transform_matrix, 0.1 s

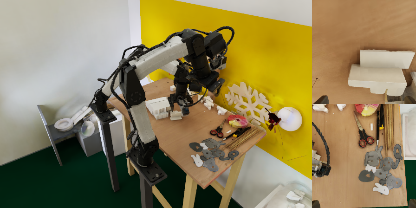R 281 -271 310, 46 2 -89, 2 -100 -1, 94. L 343 -46 56, 11 15 -98, -92 39 -4, 79. Camera -314 -764 740, 47 68 -56, 82 -57 0
right matrix: 0.885 0.020 0.464 0.281 0.012 -1.000 0.020 -0.271 0.465 -0.012 -0.885 0.310; gripper: 0.094
left matrix: -0.381 -0.919 0.106 0.343 -0.908 0.393 0.146 -0.046 -0.176 -0.041 -0.984 0.056; gripper: 0.079

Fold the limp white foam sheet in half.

right matrix: 0.885 0.020 0.465 0.281 0.012 -1.000 0.020 -0.271 0.465 -0.012 -0.885 0.310
left matrix: -0.408 -0.912 0.048 0.336 -0.902 0.410 0.135 -0.042 -0.142 0.012 -0.990 0.043; gripper: 0.080
